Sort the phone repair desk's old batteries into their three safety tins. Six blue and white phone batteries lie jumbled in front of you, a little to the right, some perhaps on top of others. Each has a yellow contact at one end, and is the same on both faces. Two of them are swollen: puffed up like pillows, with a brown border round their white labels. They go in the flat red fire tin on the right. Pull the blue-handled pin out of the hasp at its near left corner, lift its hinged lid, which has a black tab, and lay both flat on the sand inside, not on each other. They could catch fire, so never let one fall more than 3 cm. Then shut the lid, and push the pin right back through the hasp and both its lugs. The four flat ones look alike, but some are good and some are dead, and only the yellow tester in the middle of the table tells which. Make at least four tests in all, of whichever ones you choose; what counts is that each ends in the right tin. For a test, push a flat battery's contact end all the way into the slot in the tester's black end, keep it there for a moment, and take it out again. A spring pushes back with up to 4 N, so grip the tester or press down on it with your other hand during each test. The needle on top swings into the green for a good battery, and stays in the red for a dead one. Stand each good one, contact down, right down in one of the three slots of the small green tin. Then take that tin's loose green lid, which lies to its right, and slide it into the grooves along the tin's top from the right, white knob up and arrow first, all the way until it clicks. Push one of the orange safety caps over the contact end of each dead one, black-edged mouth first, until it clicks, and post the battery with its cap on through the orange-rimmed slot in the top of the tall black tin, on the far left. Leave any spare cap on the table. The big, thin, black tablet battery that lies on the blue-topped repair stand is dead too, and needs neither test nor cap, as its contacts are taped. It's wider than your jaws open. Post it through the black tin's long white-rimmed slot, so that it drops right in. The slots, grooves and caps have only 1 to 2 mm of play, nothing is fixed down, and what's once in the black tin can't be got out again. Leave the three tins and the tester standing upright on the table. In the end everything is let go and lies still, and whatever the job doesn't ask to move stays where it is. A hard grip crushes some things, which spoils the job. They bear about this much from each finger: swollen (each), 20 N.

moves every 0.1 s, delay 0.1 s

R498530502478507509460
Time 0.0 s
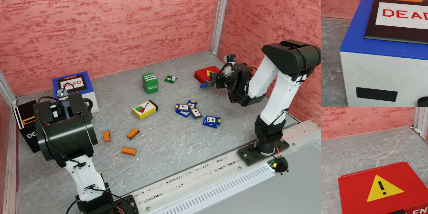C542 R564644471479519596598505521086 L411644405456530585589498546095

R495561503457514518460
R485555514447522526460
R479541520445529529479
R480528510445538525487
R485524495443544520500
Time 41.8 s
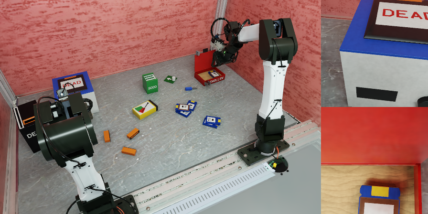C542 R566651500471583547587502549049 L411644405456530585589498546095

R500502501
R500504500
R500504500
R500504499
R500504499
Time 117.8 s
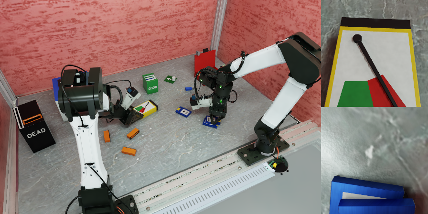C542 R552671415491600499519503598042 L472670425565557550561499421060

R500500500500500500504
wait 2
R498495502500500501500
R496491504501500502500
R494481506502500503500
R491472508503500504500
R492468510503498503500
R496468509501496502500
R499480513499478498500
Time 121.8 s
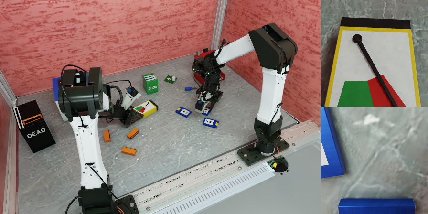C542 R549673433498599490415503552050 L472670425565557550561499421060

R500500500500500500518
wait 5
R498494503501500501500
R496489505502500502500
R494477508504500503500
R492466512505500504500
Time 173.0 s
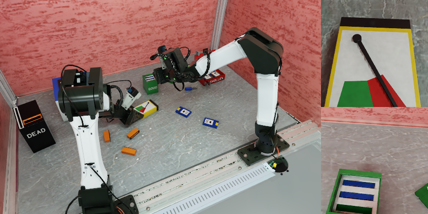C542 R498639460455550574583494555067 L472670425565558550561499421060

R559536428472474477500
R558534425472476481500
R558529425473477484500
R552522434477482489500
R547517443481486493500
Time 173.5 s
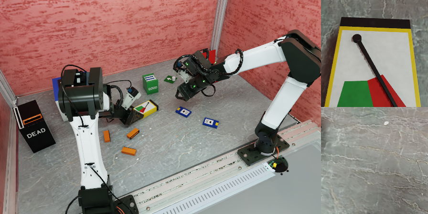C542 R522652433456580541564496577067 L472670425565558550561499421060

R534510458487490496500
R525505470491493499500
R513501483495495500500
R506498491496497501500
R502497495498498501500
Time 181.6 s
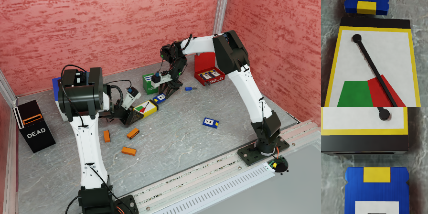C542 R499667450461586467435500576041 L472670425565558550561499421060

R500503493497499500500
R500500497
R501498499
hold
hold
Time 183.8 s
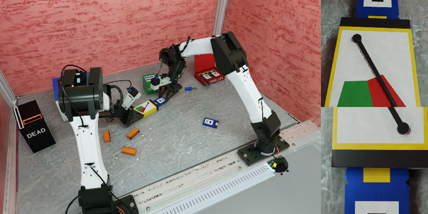C542 R499669447462585464434503575041 L472670425565558550562499421060

R495499499
R495499499
R495499499
R495499499
R495499499
R496499499
R498499500
R501499502
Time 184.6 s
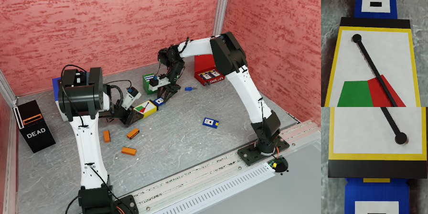C542 R497669446462586464434502575041 L472670425565558550562499421060

R502499502
R502499502
R501499502
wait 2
R498498499
R496498498
R493497495499500502500
R490497494499500503500
R488496491498499503500
R485495487498498504500
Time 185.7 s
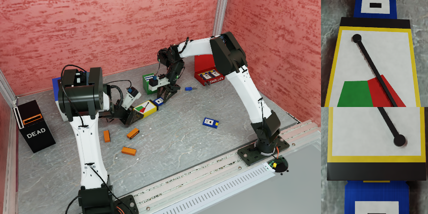C542 R496669445462585464435502576041 L472670425565558550562499421060

R483494484497498504500
R480493482497497505500
R481493482496497505500
R481493482496497505500
R481492481496497506500
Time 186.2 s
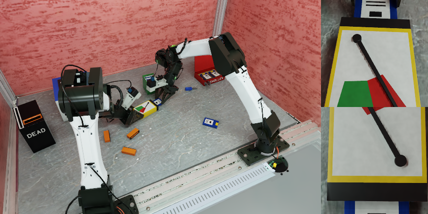C542 R494669444462585464434502575041 L472670425565558550562499421060

R481492481496496506500
R482492482496496506500
R484492483496496506500
R485492484496496505500
R485492484496496506500
R485492484496496505500
R485492485496496505500
R485492485496496505500
R485492485496496506500
R490494490498497504500
R495496494499497502500
R501497499500498501500
R506498504500498500500
R510499508501499500500
R514499511
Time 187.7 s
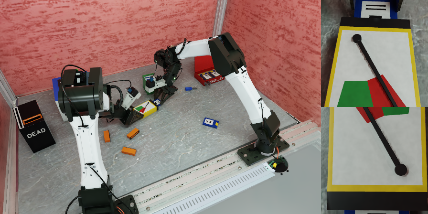C542 R493669443462585464434502575042 L472670425565558550562499421060

R518499514
R520499515
R523499516
R524498516500500499500
R525497519
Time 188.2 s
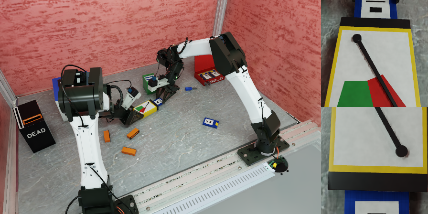C542 R496669445462585464433501574042 L472670425565558550561500421060

R526495521501502499500
R522495518501502498500
R516496515
R512497512502501498500
R511498511503501497500
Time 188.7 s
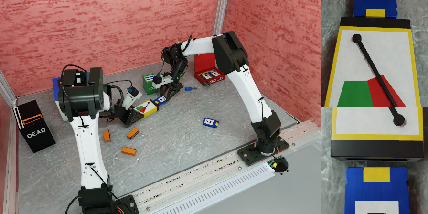C542 R500667448460584463434502575042 L472670425565558550561500421060

R512500510503501497500
R512500510503501496500
R511501510503501497500
R510500510503501497500
R507501507503500497500
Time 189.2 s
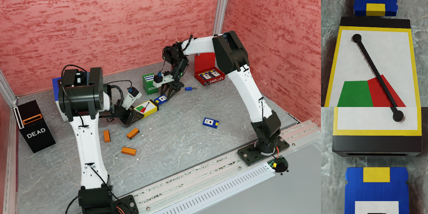C542 R502667450460584463434502575042 L472670425565558550561500421060

R503500503
hold
hold
hold
hold
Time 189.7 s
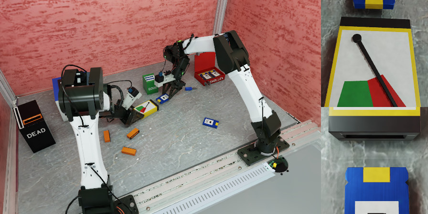C542 R503667451462586465434502575042 L472670425565558550561500421060

hold
R510489496496499498500 L499500499500500499522
R521477493493498495500 L499500500500500499522
R523462503495499497500 L501497501501501498516
R524454514498500500500 L502493503502502498500
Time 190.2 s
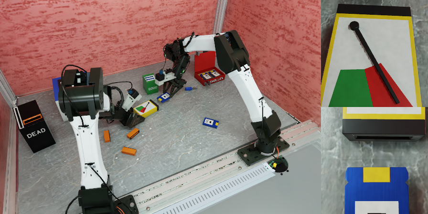C542 R505662451464586463433505574042 L472672424563560549562499422080

R519461517500501501500 L502493503502502497500
R515471513501501501500 L502493503502502497500
R509489502 L500483506504502498500
R506500496497500498500 L499473508506501498500
R503503495497500498500 L497456509508501498500
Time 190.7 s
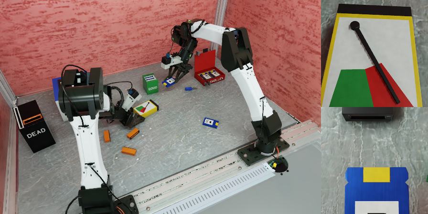C542 R510649458461586467435500576042 L472672424563560549562499421081

R502503497 L495440510510501498500
R501503498 L496428511509501497500
R501504498 L497417515511501496500
R500503499 L500427517497493491500
R500503499 L502443514481484487500
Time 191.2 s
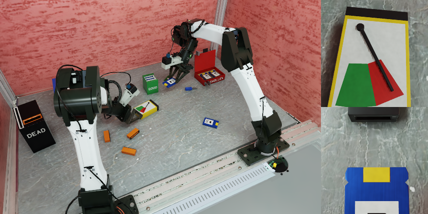C542 R511649458461586466435501576042 L469662422559566547566495425081

R500503499 L501464503467474484500
R500503499 L500479492460468484500
R500503500 L502488485459466485500
R500503499 L502489486460466486500
R500503500 L502485489464465489500
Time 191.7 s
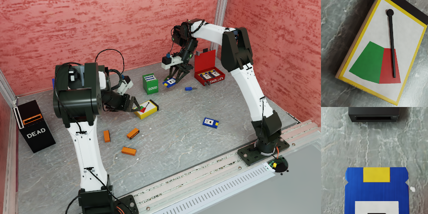C542 R511649457462586466435501576042 L467659417550582528585459467081

R500503500 L501482489466464492500
R500503500 L500481483464461495500
R500503500 L499482478462459497500
R500503500 L498478477460454502500
L497475476458451507500
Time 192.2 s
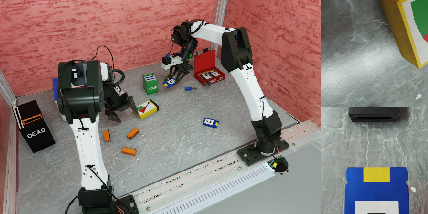C542 R511650457462586465435502576042 L465658407538593499586465538081

L500471484463454510500
L501471489469458511500
L503476495479467508500
L504480500487475505500
L506483504495483501500
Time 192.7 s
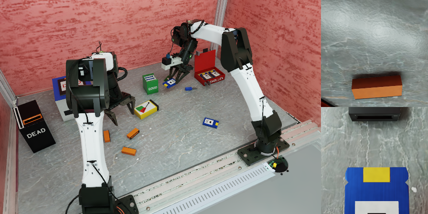C542 R511650457462586465435502576042 L463654403527594477568499573081

L508484509500489498500
L510485511504492496500
L510485514506494495500
L510486515507495495500
L511486515507495494500
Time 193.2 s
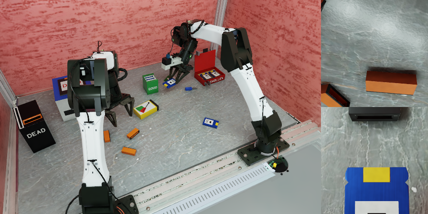C542 R511650457462586465435502576042 L463654402525593474563505577081

L510488514507496495500
L509490510505497495500
L507493507504498496500
L504494506504499497500
L502496504503500499500
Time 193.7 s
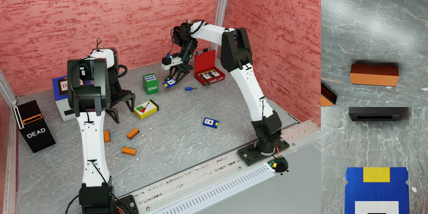C542 R511650457462586465435502576042 L465651405530593478560500580081

L500496502
L499496501
L499496501
L499497500
hold
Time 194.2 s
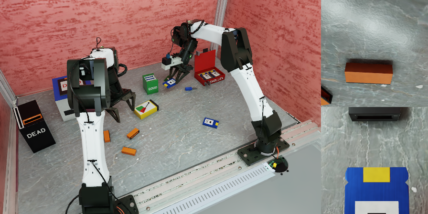C542 R511650457462586465435502576042 L465650406530593480560498580081

hold
hold
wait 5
L502507497
L505513494
L510524488499501500500
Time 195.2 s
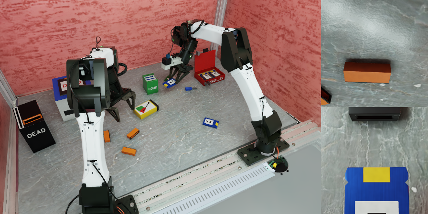C542 R511650457462586465435502576042 L466651406530593480561497579081

L514532484
L512533488
L509530495
L504524503
L502521504
